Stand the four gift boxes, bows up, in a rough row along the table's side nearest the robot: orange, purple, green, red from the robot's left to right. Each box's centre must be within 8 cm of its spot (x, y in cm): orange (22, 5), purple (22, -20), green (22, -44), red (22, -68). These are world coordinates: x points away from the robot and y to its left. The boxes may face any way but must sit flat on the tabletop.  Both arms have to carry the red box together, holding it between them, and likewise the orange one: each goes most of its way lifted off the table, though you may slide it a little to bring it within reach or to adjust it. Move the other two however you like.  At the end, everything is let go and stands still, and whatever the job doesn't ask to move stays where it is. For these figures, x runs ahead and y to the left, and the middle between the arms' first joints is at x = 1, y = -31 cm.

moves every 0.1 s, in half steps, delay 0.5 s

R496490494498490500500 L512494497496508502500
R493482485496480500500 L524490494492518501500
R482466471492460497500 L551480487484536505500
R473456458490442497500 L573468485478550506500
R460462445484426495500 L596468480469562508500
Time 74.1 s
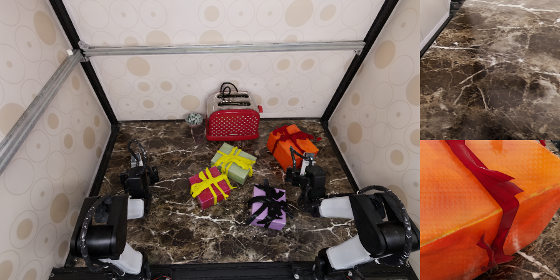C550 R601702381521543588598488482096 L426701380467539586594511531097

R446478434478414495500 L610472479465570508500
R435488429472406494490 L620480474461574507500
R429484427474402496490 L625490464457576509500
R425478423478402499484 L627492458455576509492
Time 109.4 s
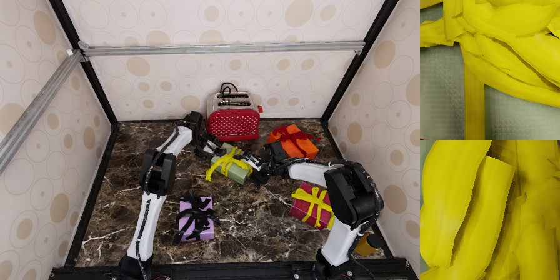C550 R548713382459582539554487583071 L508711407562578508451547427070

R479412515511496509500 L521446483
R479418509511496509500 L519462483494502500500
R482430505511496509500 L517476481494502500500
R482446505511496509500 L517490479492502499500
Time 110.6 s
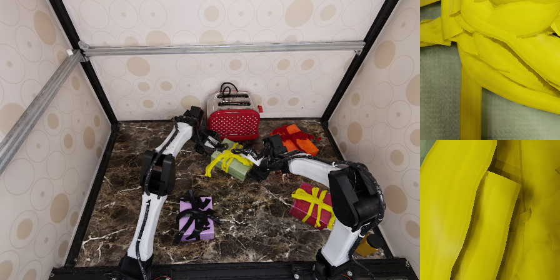C550 R547707383461584538554487583071 L508703408562578509451547426070

R483484509508498507500 L515502487
R483486509506498506500 L515500487
R485486509506498506500 L515500487
R487486511506498506500 L515500487
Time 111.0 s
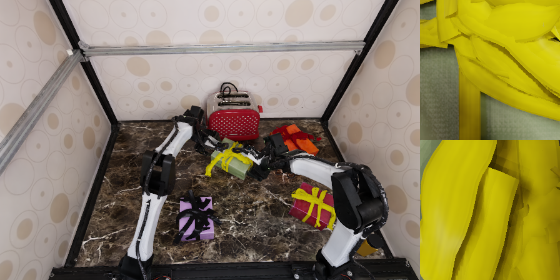C550 R547704384460583540554486583071 L508703408562578509452547426070

R487488511506498506500 L515500487
R487488509506498506500 L513500489
R487488511506498506500 L513500489
R487488509506496506500 L513500487
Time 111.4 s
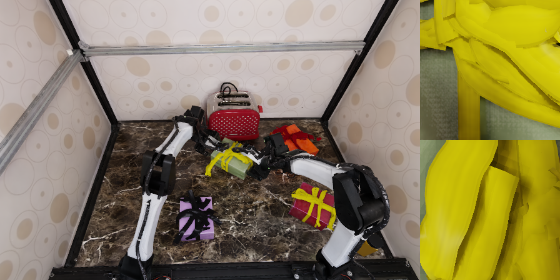C550 R547703383460582540554486583071 L508703408561579510452546425070

R487488511506498506500 L513500487
R487488511506498506500 L513500489
R487488511506498506500 L513500487498504496500
R487488511506496506500 L513500487498504496500
R483482511510494507500 L522498477496504496500
R481476513511492509500 L528494468494506494500
R481472509513488511500 L537488452493506491500
R482468505515484511500 L546484437493506489500
R495470490513478509500 L554482417493500489500
R506476476512474507500 L561482402495496490500
R519480461512466507500 L568482382497488488500
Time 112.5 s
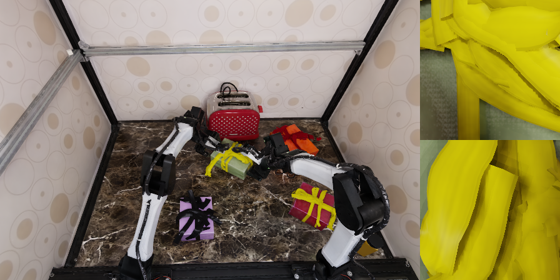C550 R547703383460582540554486583071 L508704408561579510453546425070

R523482453512462505500 L575480375499484488500
R528484440512456505500 L578478359501478486500
R531484432510452503500 L580476353503472484500
R525488420508446505500 L581476341503468482500
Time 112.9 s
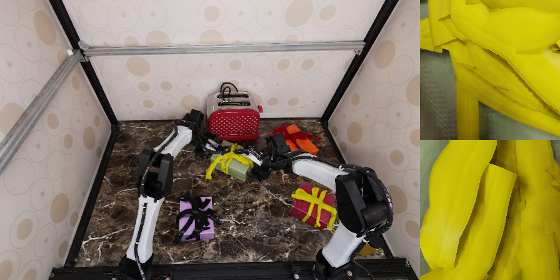C550 R547702380457582537550487586071 L508704403560579513457545422070

R522488413508444505500 L581474341503464480500
R514490407506444506500 L579474343504462476500
R507492398503442510500 L577472347504460474500
R495492393497444512500 L574468359506458472500
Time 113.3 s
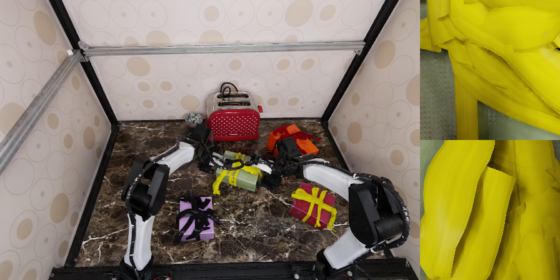C550 R555702369454584528535488593071 L512703384555580523469545416070

R488496385491446513500 L577458375510456469500
R480510386485452517500 L572456415512458465500
R478526382477460516500 L573452453517460459500
R478556388465472516500 L567456515523462453500
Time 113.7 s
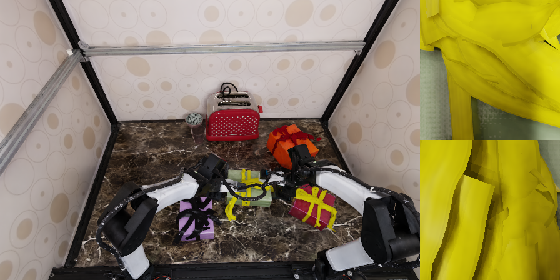C550 R563701356455588519511484598071 L517704356545582535489544411070

R483578395459480511500 L560466554527466454500
R490586405455488507500 L553476578531470458500
R498588410456492503500 L548486583531474464500
R504578412454496501500 L533494576528480476500
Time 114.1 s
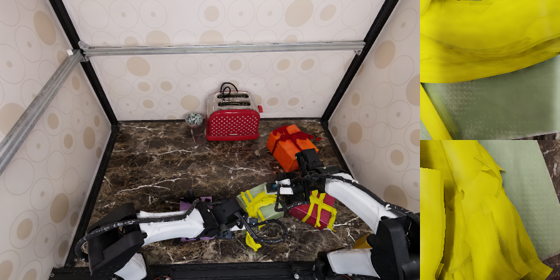C550 R566698349454587520487472595071 L520709325533587535498538408070

R510572412454500497500 L519502569523482484500
R522556417454500497500 L506490565523484486500
R535548420454500495500 L492480562523484486500
R540544418454502495500 L490474561523484486500
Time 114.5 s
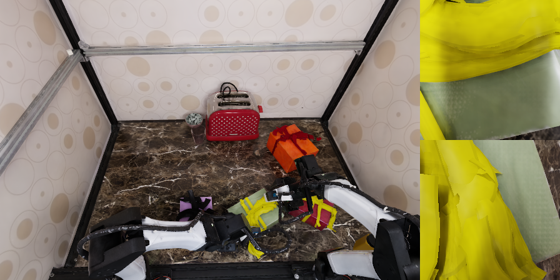C550 R564703347451585519480468592071 L521712319534586538507538408070

R542542419454502493500 L486470561523484488500
R537544420457500489500 L490472561523484490500
R535546422457502487500 L490474561523484492500
R535546424459502485500 L490478561520484493500
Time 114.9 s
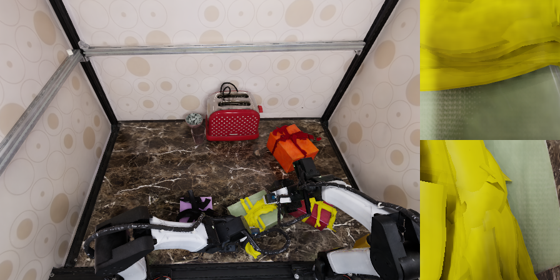C550 R564706347450585518479467592071 L521716320534585540509539408070

R535546424457502483500 L490478561520484495500
R537548424457504483500 L490478559520484495500
R537548424457504483500 L490478559520484495500
R535544428461504485500 L492480556520484495500
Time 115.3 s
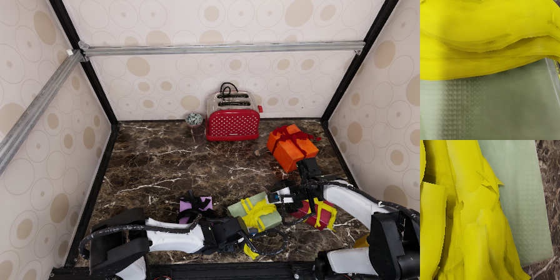C550 R564706346446583517479468592071 L521715319537584540510539409070

R527536432465502486500 L493482544518486495500
R520528439471500488500 L494488528512490499500
R513520449474500492500 L495494516508494501500
R509514460480500495500 L495496510
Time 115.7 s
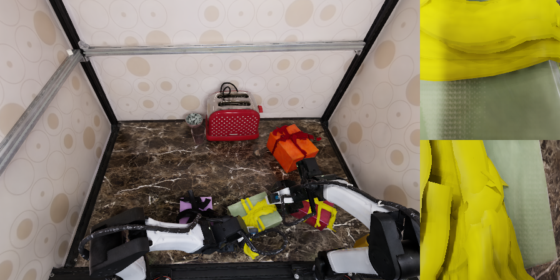C550 R565707345447583514479471593071 L521715321537583541511540409070

R504508470486500497500 L498500504
R503502482492500499500
R501500490
hold
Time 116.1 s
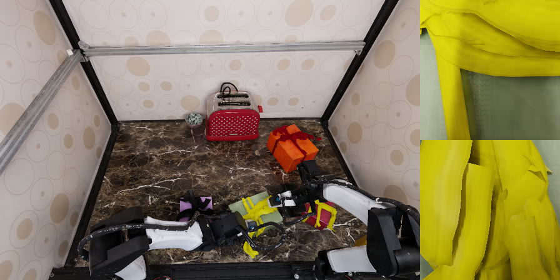C550 R568710342450586508479479595071 L520713326536580548516546413070

hold
R498498502
R498498502
R498498502
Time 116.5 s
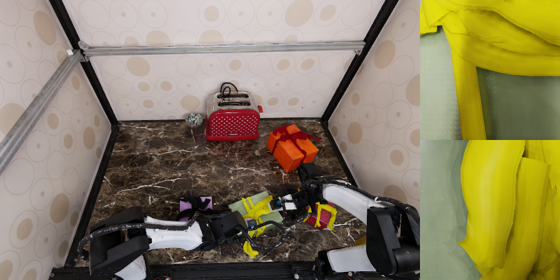C550 R569711337452588502478486597071 L520712327536579550517548414070

R498496504
R498496504
R498496504
R498496504
R498496504
R498496504
R498496504
R501484512502506502500 L496482506498502496500
R503470522500512502500 L491462513496502496500
R513440551500528506500 L483424537493504489500
R519414575499542508500 L484392553491508483500
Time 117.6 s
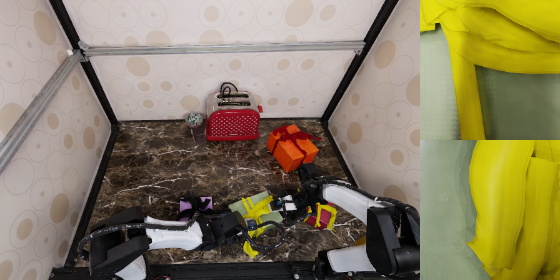C550 R569712337452588501478487597071 L520713327535579550516548414070

R529402600497560512500 L491382576488512477500
R533404608493570514500 L497392580484518477500
R536420615487576517505 L506420583479524479500
R538434621485580519505 L515438581477528478500
R542448627485582519510 L527460582475530478500
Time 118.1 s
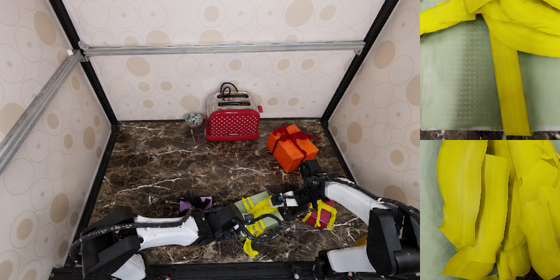C550 R570706342452587507486485598071 L517707331537579548519544412070

R545452635487584519508 L532470584473530478500
R552458648491586517507 L538474591476530474500
R559464658493588516500 L542476597476528472500
R565474665495588514500 L543484605478526470500
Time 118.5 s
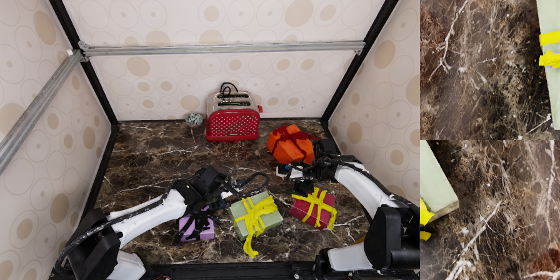C550 R576691360452584525520483596074 L515687350548575545527537411070

R571482671495588514500 L545488609476526470500
R566494657497578510500 L540496593480524475500
R563502641499568508500 L533502576479522479500
R549508602500550506500 L525508540483518485500
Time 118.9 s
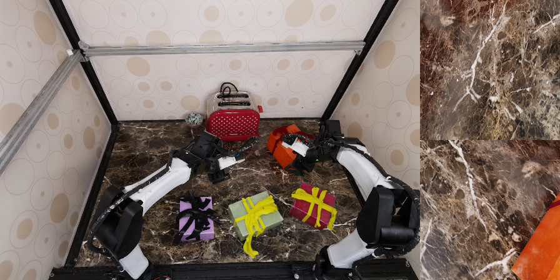C550 R582682380456581538557492582085 L519680370560573534524524406070

R539506577502536502500 L521508521485516489500
R527504548502524500500 L512514497486512493500
R520500533504516498500 L509512491490510495500
R514500525504512496500 L505514488492508497500
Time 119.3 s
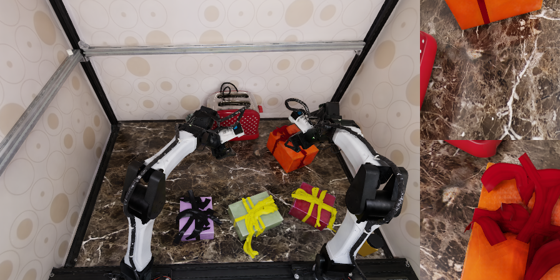C550 R590680404468580550583499555085 L524677392571566524520514403070

R514502525504508496500 L505514492494506498500
R512502525504508494500 L506512494496506498500
R512502525504506494500 L506512496498506496500
R511502521504506496500 L504512498
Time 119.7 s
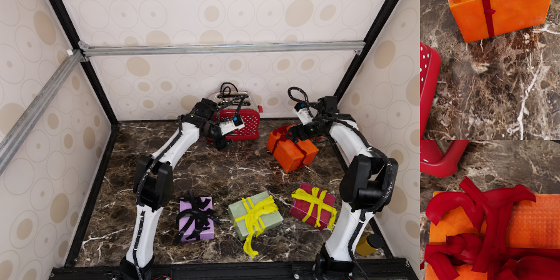C550 R594681413473580553591502542085 L526677398575563518516509402070

R507502515 L504508498
R503500508 L502506500
R502498504 L502504500
L500504502
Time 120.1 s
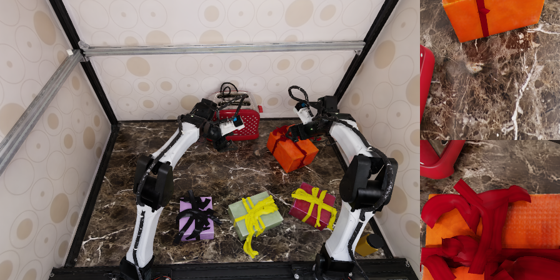C550 R595681414475580554592502539085 L526677397576563516515507401070

L500504502
L500506500
L498506500
L498506498
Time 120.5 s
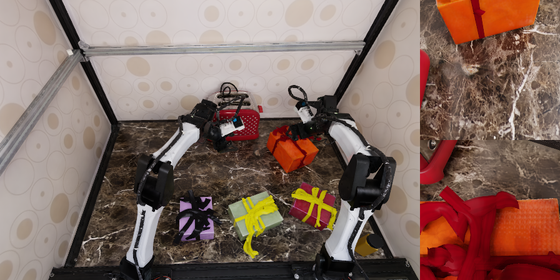C550 R596681416477580556593500537085 L527678396577562514513506401070

hold
hold
hold
hold
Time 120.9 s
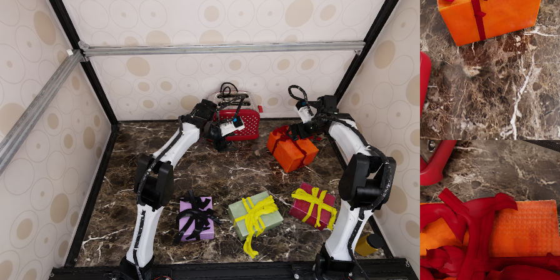C550 R596681416478580556593500537085 L527678396577562514513506401070

hold
R493526514
R488552529500502500500
R488568533
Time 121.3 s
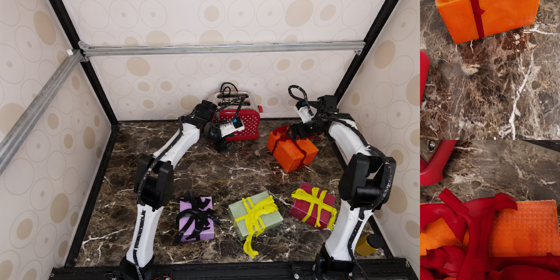C550 R596681416478580556593500537085 L527679396577562514513506401070

R486572531
R485564513498500500500
R490556499494500500500
R495546490492502499495
R495546484488502499495
R491546479486500499490
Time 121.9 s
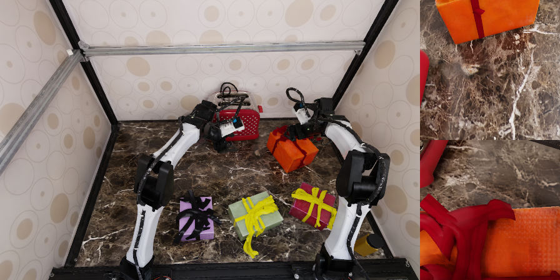C550 R596688420478580556593501536085 L527679396577562514513506401070

R488546477486500501490
R478546472484500501490
R468548466484500503490
R447548454482506503490
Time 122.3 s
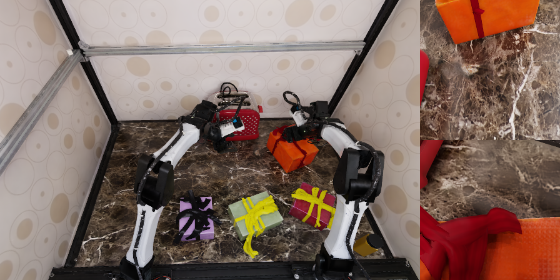C550 R595692422478579557593500536083 L527679396577562514513506401070

R426548441482510503490
R399546425480516503490
R376548413478520503490
R372546411476526502490
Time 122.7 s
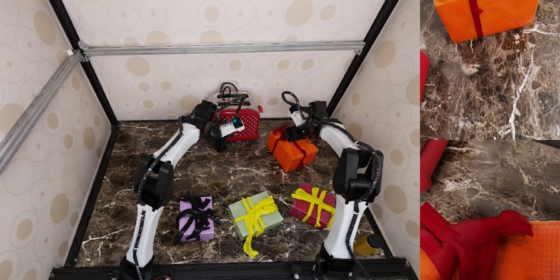C550 R594692422477579557593500537069 L527679396577562514513506401070

R380546414478530501490
R399546419478534501495
R415544424480534501495
R450544434480526501495
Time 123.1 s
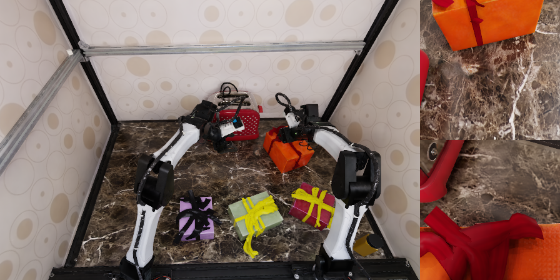C550 R585692420481577560595499532056 L527679396577562514513506401070

R480544445480518499505
R505538456482514499532
R515534463484512497532
R520530465484510495519
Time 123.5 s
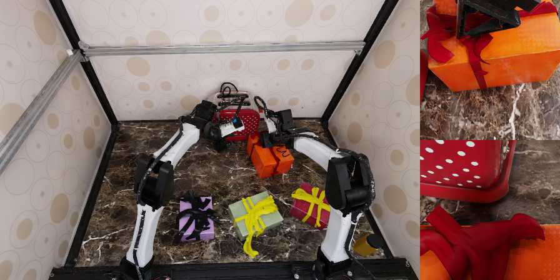C550 R562692412488578562598500520055 L527679396577562514513506401070

R530524472488510493500
R530500476491510491500
R531478480493510491500
R529454480493510491500
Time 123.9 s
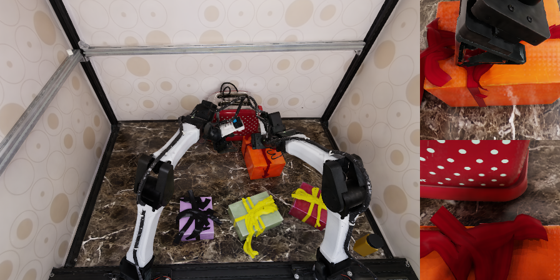C550 R557692411489577563599502515076 L527679396577562514513506401070

R527432482494508494500
R531424484503490492500 L504498502
R539426483511472489500 L506496502
R548438479515450485500 L512498503
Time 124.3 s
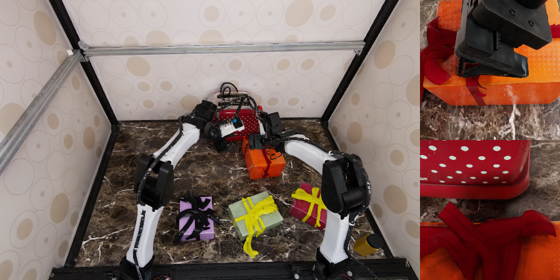C550 R557692411490578562599502513086 L527679396577562514513506401070

R546444479519432481500 L516500503
R533458480523420482500 L522502503
R521466483525412480500 L526504506
R513474483527408480495 L530506508
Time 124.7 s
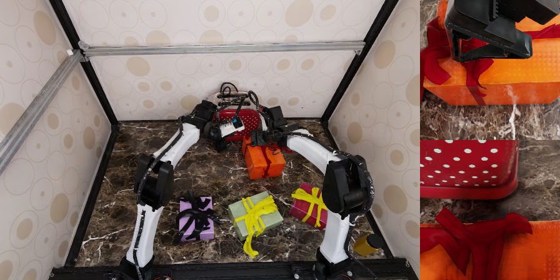C550 R560686410492579560599499513086 L527679396577562514513506401070

R509474483529406482495 L534512506
R507478478529404482490 L536520508
R506484476529404482491 L534528508
R506492476527404482492 L533528510
